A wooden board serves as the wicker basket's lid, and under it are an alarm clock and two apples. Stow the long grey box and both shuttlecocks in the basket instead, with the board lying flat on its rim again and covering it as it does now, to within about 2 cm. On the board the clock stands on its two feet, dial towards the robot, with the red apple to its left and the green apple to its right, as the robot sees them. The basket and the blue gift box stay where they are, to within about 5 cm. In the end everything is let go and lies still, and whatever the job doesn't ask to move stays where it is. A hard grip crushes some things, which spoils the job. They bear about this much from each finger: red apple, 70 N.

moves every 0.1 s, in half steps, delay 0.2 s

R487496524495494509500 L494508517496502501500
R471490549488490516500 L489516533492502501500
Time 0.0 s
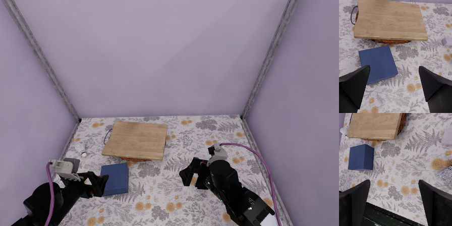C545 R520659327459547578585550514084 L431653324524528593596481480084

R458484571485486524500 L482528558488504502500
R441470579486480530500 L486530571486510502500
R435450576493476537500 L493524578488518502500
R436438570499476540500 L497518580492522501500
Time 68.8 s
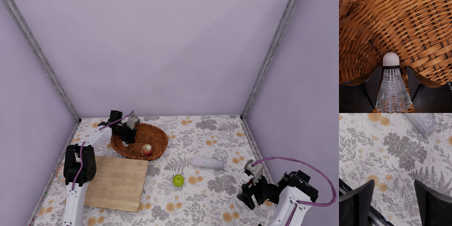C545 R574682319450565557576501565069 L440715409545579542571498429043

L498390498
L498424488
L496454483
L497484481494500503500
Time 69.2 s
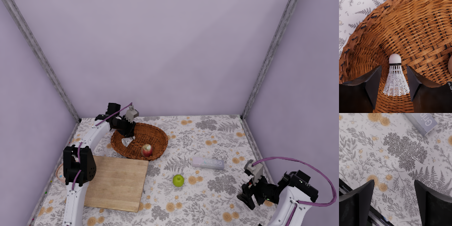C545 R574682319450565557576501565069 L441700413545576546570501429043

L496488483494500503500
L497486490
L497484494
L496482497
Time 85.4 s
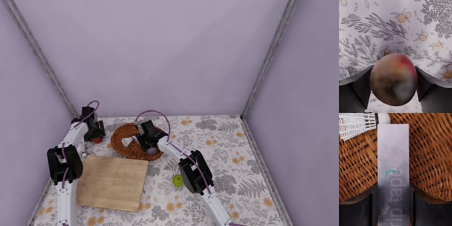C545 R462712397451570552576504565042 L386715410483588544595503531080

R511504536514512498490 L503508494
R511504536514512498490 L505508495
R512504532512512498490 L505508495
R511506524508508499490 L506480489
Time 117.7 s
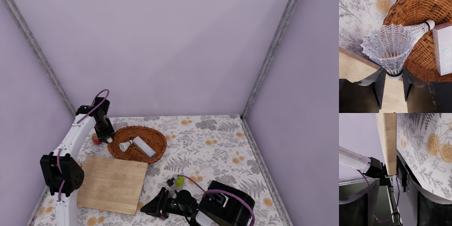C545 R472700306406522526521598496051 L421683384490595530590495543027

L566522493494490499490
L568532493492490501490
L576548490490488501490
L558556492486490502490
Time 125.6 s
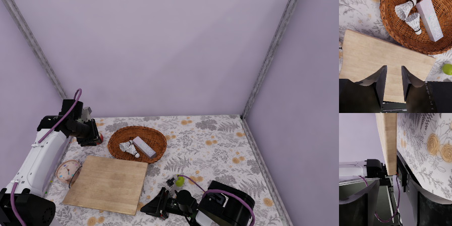C545 R472700306406522526521598496051 L413660364511586550596478518025

L454490469512540500500
L441492458510542499500
L453494461508534499500
L455494459508536499500
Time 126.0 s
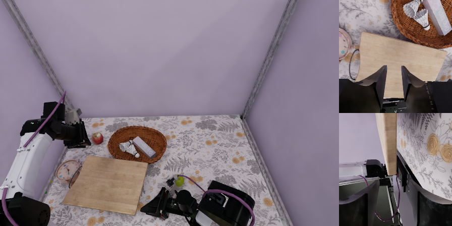C545 R472700306406522526521598496051 L402660360516585551597478507025

L459498460508540499500
L448500454508544497500
L457498464508534497500
L462512467510536497500
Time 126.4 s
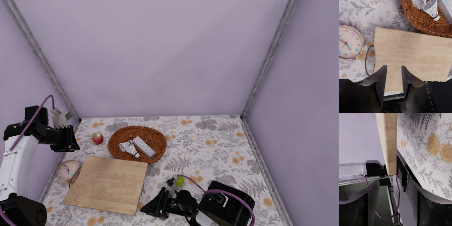C545 R472700306406522526521598496051 L392660355520585549598478497025

L467526473510538497500
L457542472510540497500
L467540475507532495500
R494500497 L480558483505528495500
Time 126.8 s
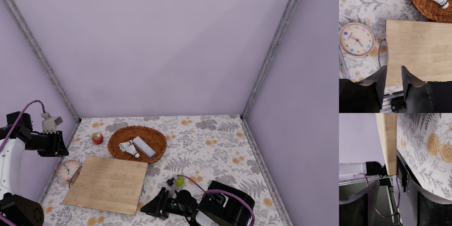C545 R472700306406522526521598496051 L383662350524584549597480486025

R491502495500502500500 L493574491507526493500
R485502492 L491592491507524493500
R486500496 L490566501511518495500
R486500500500506502500 L490560511514516498500
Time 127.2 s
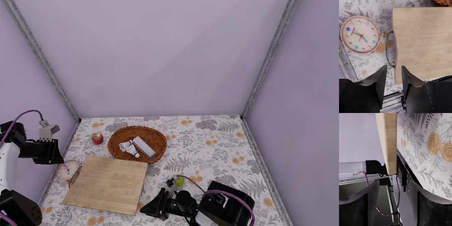C545 R471700305406522525521598496051 L379670345529585545595478480025

R485500504500508502500 L499562520516514498500
R482500502500508502500 L504576517515512496500
R483498504500508502500 L504568513513510496500
R487496506500506502500 L502554518517508496500
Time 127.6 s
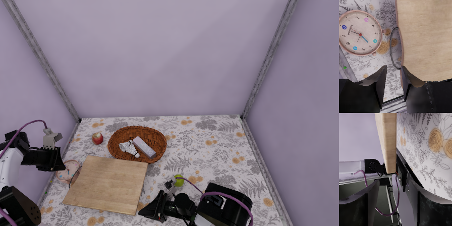C545 R469701303406522526522597496051 L377683344531585543594478476025

R492496511500506502500 L499542520517506496500
R495498509 L502538516515506496500
R495498509 L504532515513506496500
R495498507 L506530513511506493500
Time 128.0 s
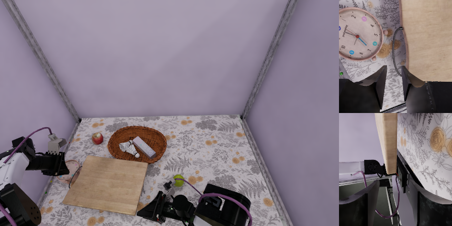C545 R469701303406522527522598496051 L377689344530585544595479475025

R495498505 L507528511511506493500
R495498503 L509530509509508493500
L509530507509508493500
L509530505507506491500
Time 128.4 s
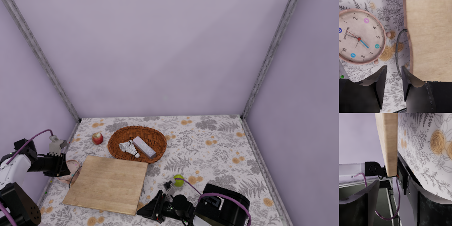C545 R468701304407522528521598496051 L376692345529584545595480475025

L509524505507506491500
L511518506507506491500
L511512506507506493500
L512510504507506491500
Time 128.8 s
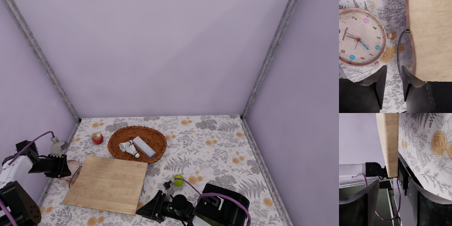C545 R468700304407521529521598496051 L376695345529584545595481475025

L514512502507506491500
L514510502507506491500
L512510502505506493500
L507502505505504495500
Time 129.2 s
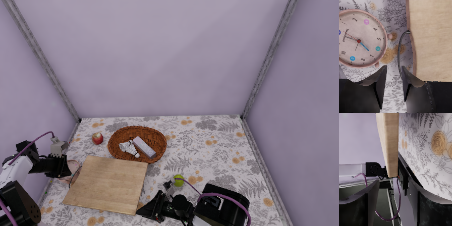C545 R468700304407521528521598496051 L376696345530583546594480474025

L503500505504504499500
hold
hold
hold
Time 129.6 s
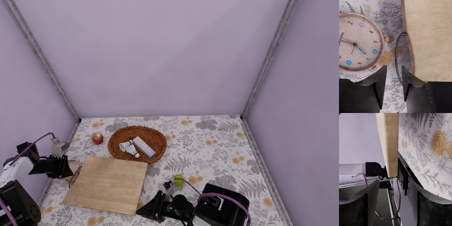C545 R468700304407521528521598496051 L378696346534581547593478471025

hold
hold
R481498503 L505514507
R462496509 L514528514
R450500513 L517536521
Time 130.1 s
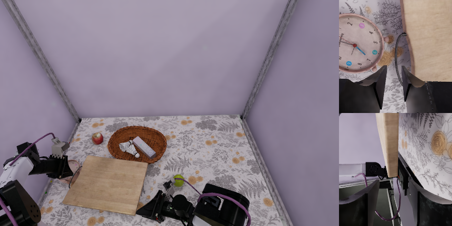C545 R468700304406521528521598496051 L378697346534581548593478471025

R449512517 L517538525
R455526518495502493500 L516534528
R457532518493504491500 L512532530
R472524512495504493500 L507522523
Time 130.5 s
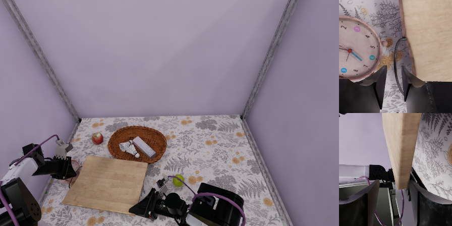C545 R458699306405518527518598498051 L380702348535581547593478469025

R487518506495504493500 L502514514498494502500
R501514504497502494500 L499506508498494502500
R503514505497502494500 L497504506498494502500
R503512505497502495460 L500504502496494501476
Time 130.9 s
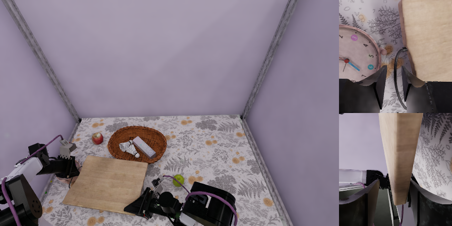C545 R455700307406519528519598497051 L381705350535580548593478469025

R503510505497502495460 L500504502496496501476
R503508505497502495461 L500504500496496501485
R503508505499502496477 L494504501497496504500
R503508505499502496477 L494502501497496504500
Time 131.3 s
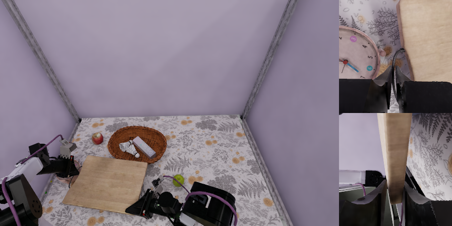C545 R455701307406520527519598496024 L382705350536580548592477470005

R504508503499502496477 L494502501497496504500
R502508502 L494502501
R502508502 L494502501
R502508502 L494502501
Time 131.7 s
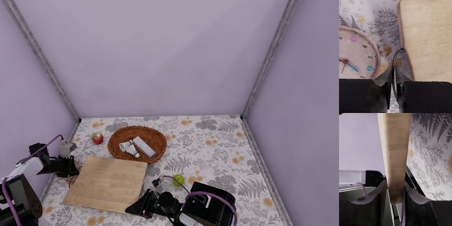C545 R455701307406520528519598496025 L382705350535580548593477470005

R502508502 L496502501
R502500498 L496494497
R503492496 L495486495
R503484494 L495478493
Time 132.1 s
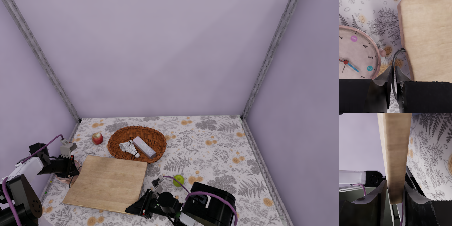C545 R455701307406520527520598496025 L382705350535581548593477471005

R503480494 L497470492
R501472494 L497458492
R501466496 L497446495
R500458498 L496434497
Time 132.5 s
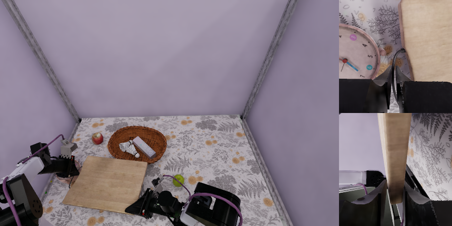C545 R455699307406522527522598495025 L382705350534582546593478472005

R500454500 L496424501506502501496
R499462504508502503490 L497426508510502499496
R499472506510502503490 L496430512514502500496
R499480508510502503490 L496436514516504500496
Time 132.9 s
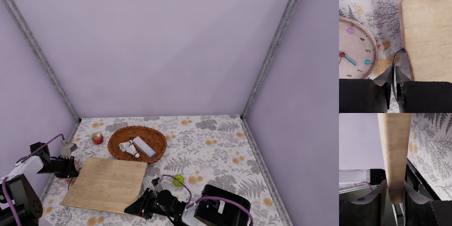C545 R455695305407524526523597492025 L382704348534584542593476474005

R499482508509502505490 L496438514516504500496
R499482508509502505490 L496438514516504500496
R499482506509502505490 L498438514516504500496
R499484506510502503490 L498442514516504500496
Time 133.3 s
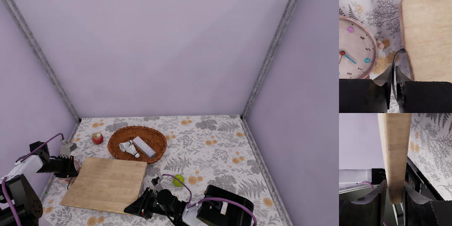C545 R455695305406524526523597492025 L382703348533585541593476474005

R499488504508502503490 L498452512516502500496
R499494504506502501490 L500464512514502500496
L501482510510502497496
R501504504 L503494510508502497496
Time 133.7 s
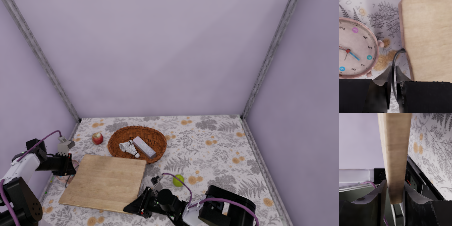C545 R454692305406521527521598497025 L381697348532584544594478473005

R502506502 L503500510505502497496
R502506502494504499490 L503502508
R502506502494504499490 L503502508
R502506502494504499490 L503502508
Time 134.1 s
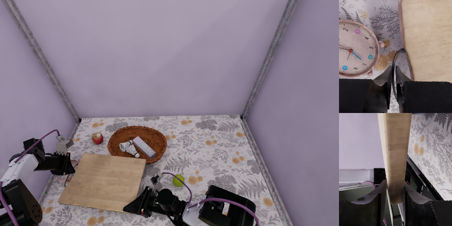C545 R454692306406520527521598498025 L381696348533583546594478472005

R502506502494502499490 L503502508
R502506502494502499490 L501502508
R502506500 L501502506
R502506498 L501502506
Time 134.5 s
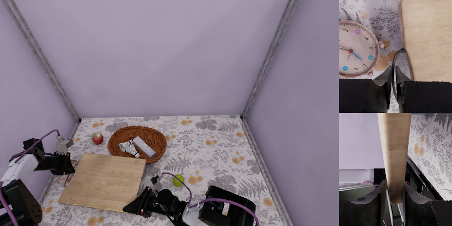C545 R454692306406520527521598498025 L381696349533582546593478472005

R502506498 L501502504
R502506498 L501504504
R502506498 L499504504
R502506498 L500504502
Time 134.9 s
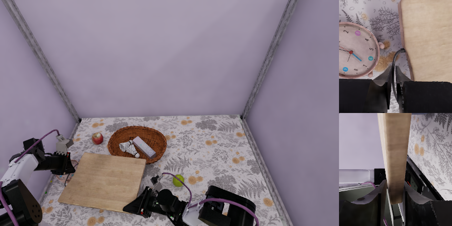C545 R454692306406520528520598498025 L381696349533582547593478471005

R502508498
R502506498
R502506498
R502506498
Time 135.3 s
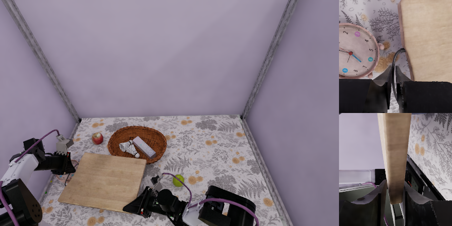C545 R454692306406520528520598496025 L381696349534582547593478471005

R510506516 L507500519
R518506533 L515498536
R530504559 L528496562
R538504576 L533494579
R530504561 L524496562
R526504560 L522496560499494504497
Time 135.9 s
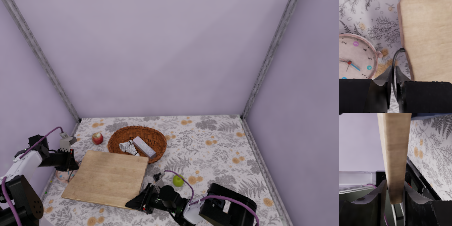C545 R458691313407521529520598494025 L386696357536581546592477469005

R526502562502494498490 L518498559497494506496
R525502564502494498490 L518498563497494508496
R530502575 L522496574497494510497
R532504577502494498490 L522498574497494510497
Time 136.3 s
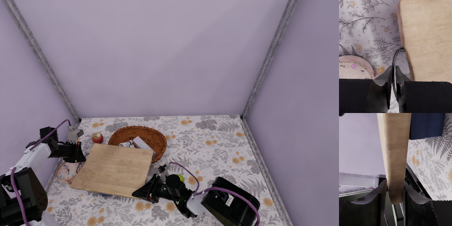C545 R463691323407521530520598494025 L391696367538580547591475469005

R527502570502494498490 L519498565497494510497
R528502573502492498490 L521498567497494510497
R532502573502492498490 L523498568496494512496
R529502569502492500490 L520494563496494512497
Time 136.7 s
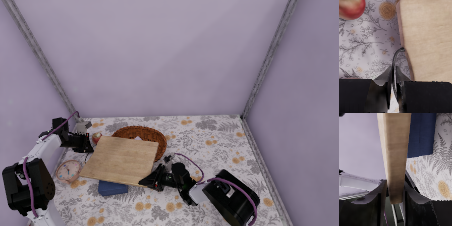C545 R468691334407521530520598494025 L396696379539580546591474468005

R533502571502492500490 L521492566496494512497
R532500573504492501490 L521492566496492512497
R527500566504492501490 L518492557496492512497
R529500567504492499490 L520492559496492512497
